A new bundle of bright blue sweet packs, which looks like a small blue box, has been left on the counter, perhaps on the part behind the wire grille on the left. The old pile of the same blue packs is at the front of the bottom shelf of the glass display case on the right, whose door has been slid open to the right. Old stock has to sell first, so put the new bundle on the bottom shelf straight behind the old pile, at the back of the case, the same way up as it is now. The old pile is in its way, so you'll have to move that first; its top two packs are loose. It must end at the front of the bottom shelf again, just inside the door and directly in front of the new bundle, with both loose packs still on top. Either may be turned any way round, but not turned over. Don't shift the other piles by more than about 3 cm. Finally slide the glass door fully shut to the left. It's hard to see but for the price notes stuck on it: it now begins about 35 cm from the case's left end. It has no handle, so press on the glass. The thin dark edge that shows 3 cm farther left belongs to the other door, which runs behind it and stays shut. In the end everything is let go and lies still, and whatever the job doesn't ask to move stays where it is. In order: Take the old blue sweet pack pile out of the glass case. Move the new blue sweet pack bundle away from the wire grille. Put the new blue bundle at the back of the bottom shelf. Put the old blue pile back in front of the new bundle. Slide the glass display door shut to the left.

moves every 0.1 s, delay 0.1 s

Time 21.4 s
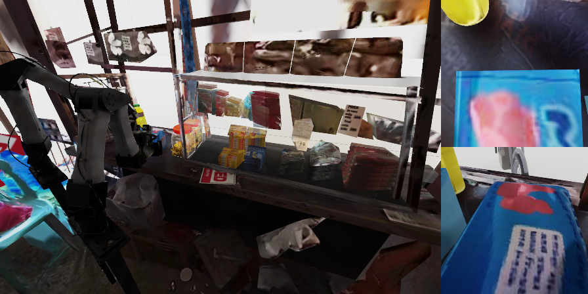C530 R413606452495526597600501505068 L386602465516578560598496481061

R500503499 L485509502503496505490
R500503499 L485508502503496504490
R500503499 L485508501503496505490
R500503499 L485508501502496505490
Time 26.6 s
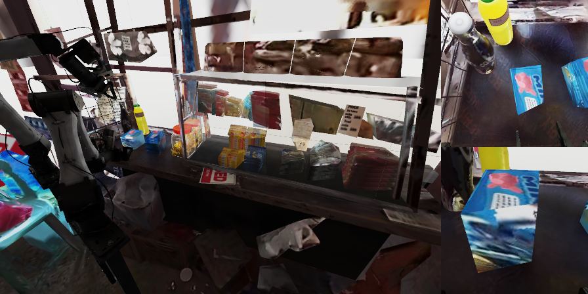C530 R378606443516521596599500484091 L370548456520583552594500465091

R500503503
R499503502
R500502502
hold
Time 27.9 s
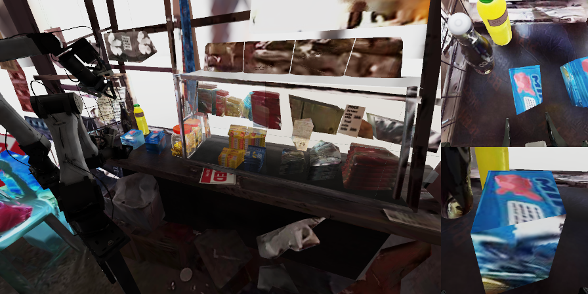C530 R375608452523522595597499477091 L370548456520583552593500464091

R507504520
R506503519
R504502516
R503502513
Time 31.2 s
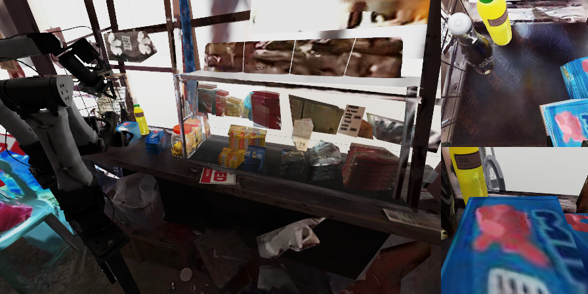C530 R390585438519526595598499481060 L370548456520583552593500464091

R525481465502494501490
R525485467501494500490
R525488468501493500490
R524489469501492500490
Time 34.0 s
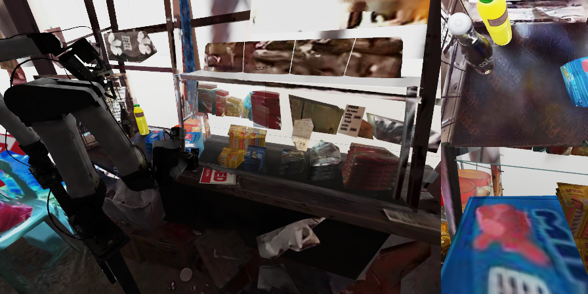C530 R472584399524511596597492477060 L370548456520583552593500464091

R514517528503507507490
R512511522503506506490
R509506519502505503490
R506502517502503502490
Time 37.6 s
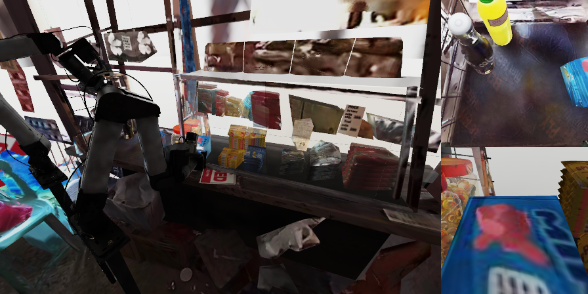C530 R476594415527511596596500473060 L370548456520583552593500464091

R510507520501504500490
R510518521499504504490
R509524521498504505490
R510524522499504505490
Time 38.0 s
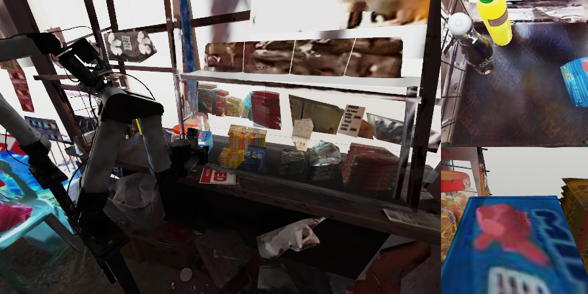C530 R478592423528507596596498472060 L370548456520583552593500464091

R510527522498505505490
R510529522497505506490
R510529521495505505490
R511530520494504505490
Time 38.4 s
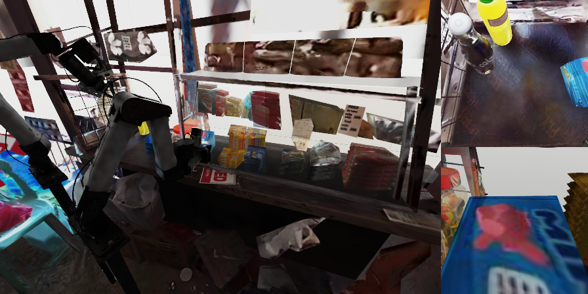C530 R481596431530507595595499470060 L370548456520583552593500464091

R510530520493504505490
R510529521492504504490
R508525522492503504490
R509522522493503503490
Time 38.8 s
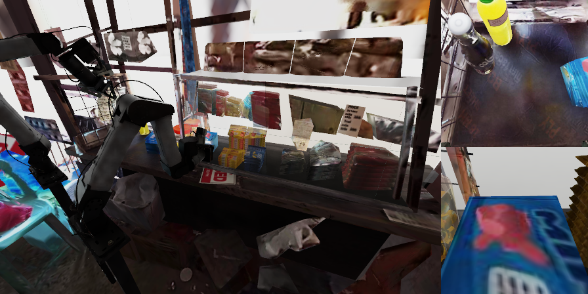C530 R484600439532514594595501468060 L370548456520583552593500464091

R509520522493502502490
R509522522493502503490
R508523522493502503490
R508523521494501502490
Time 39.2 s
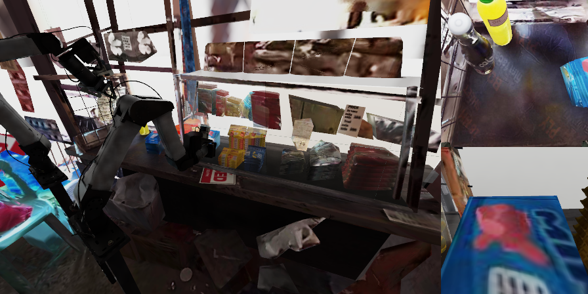C530 R486601447532518593594502467060 L370548456520583552593500464091

R506522514495501502490
R505521511495501502490
R504522510495501502490
R503521510495501502490
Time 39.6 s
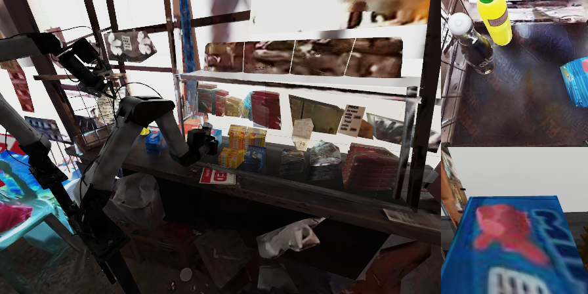C530 R488602452532519593594502467060 L370548456520583552593500464091

R502521509495501502490
R502521506496501502490
R503520506497500501490
R502521507497500500490
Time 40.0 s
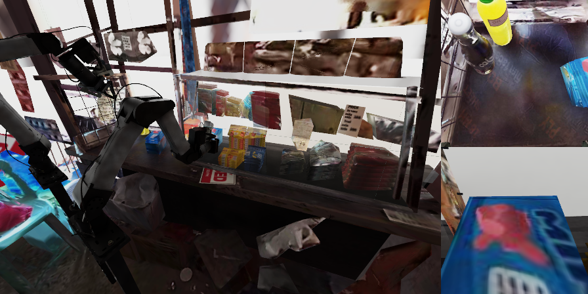C530 R489602455533519592594501466060 L370548456520583552593500464091

R502520508498500500490
R500519506
R500519503
R501518501
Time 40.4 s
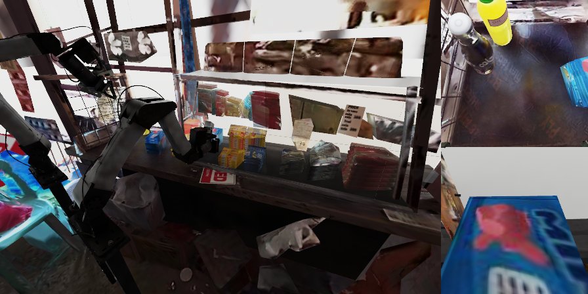C530 R490603457532519593594501467060 L370548456520583552593500464091

R501517500
R500518500
R500518500
R500516500
R500508500
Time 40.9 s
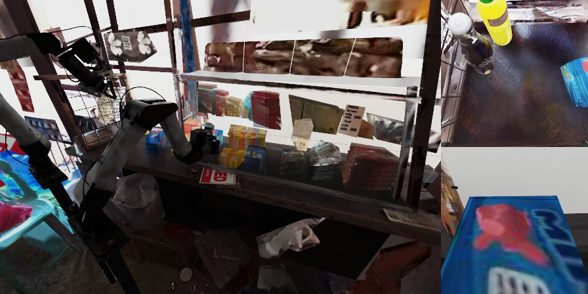C530 R490607457533521592594501466060 L370548456520583552593500464091

hold
hold
hold
R499501500500500500518
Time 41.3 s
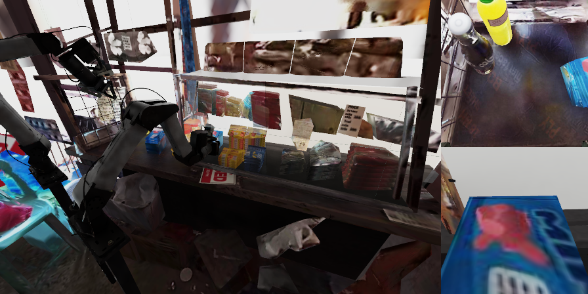C530 R490607457533521592594501466060 L370548456520583552593500464091

R500501500500500500518
R500501500500500500516
R499504499
R499505498
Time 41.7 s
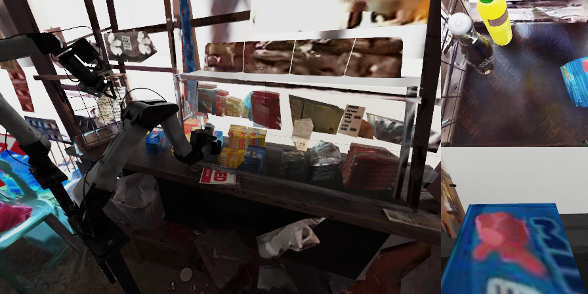C530 R490606458533520592594500466077 L370548456520583552593500464091

R499505498
R494489483503499500500
R489473467508497499500
R485474459507497499500
R488471460507496499500
R489476462506496500500
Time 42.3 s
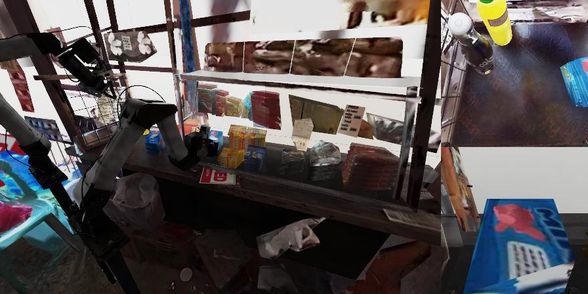C530 R486601448532513594595498468077 L370548456520583552593500464091

R487484462505495501500
R485487462504495501500
R485487462503495501500
R483488460500494502500
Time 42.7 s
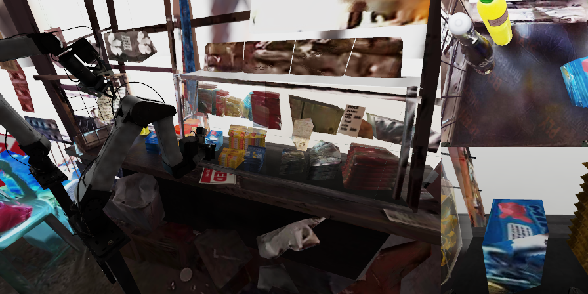C530 R482599437530509595595499470077 L370548456520583552593500464091

R481489458498493502500
R480490458498493501500
R479489458498492501500
R478489458497492501500
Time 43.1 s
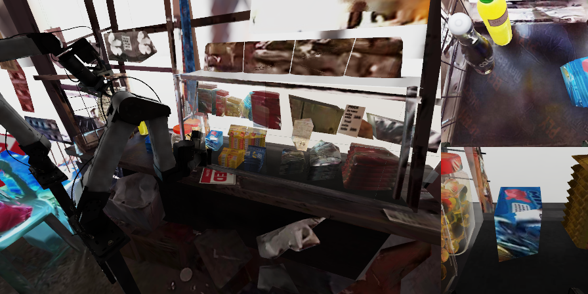C530 R478598424527513595596501473077 L370548456520583552593500464091

R478485457497492501500
R471484461497492501500
R465484465497492501500
R463486470497493501500
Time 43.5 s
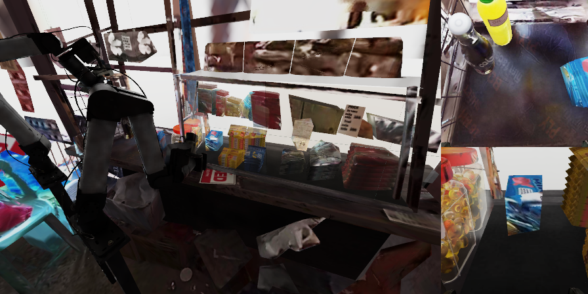C530 R471595411522519596597504477077 L370548456520583552593500464091

R463486480497495500505
R462487489496496500505
R458488498496496500507
R456489504496497500505
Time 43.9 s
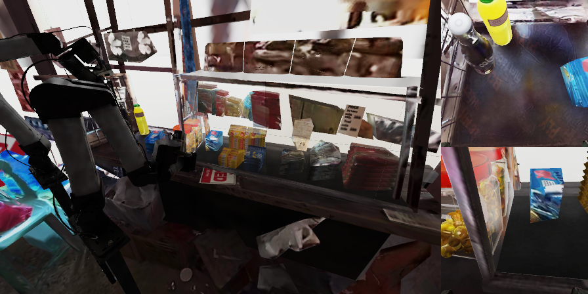C530 R460591407517524596598505481084 L370548456520583552593500464091

R459492504496498501500
R462493505497500501505
R463493506498502500505
R467495506498503501500
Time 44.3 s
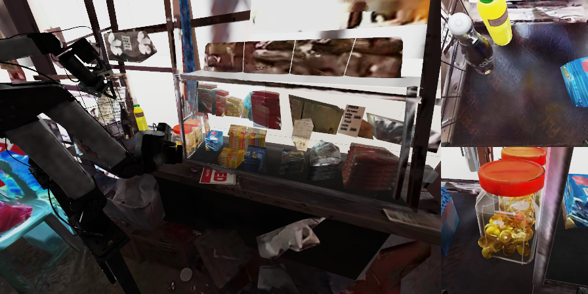C530 R445586412511527596599502488090 L370548456520583552593500464091

R469501507498505502500
R470507509499506502500
R472511508499507503500
R475513509499508503500
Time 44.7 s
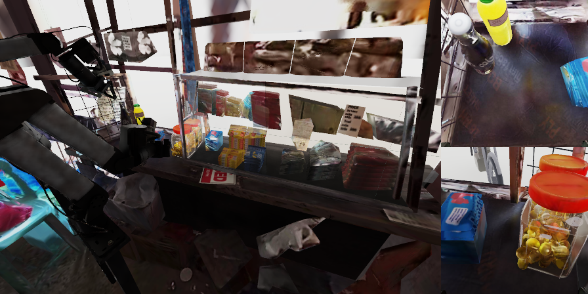C530 R431585417508525596600499491090 L370548456520583552593500464091

R475516511499509504500
R475518511499509504500
R478520513499508504500
R480520515500507503500
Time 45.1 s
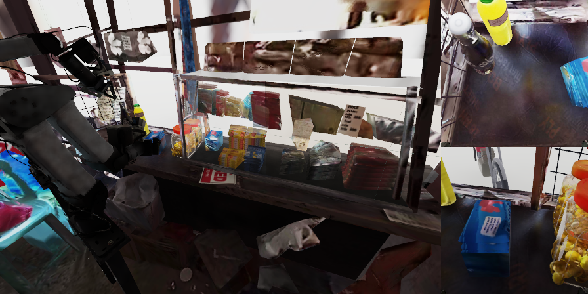C530 R419587424509523597600500491090 L370548456520583552593500464091

R480518518501505502500
R490509513501504501500
R499512512500504501500
R502515511500503502500
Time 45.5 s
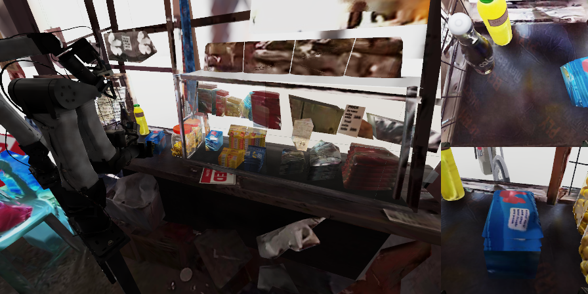C530 R413593429510522597599499490090 L370548456520583552593500464091

R499521511498502502500
R498519509497501502500
R499513508
R500509507500500502500
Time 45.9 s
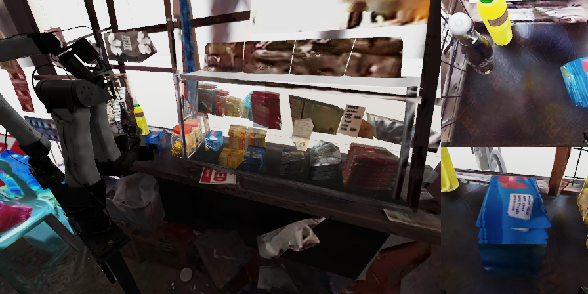C530 R412600433511526596599499489090 L370548456520583552593500464091

R499506504
R499506502499500502500
R500505502
R500506503499500502500
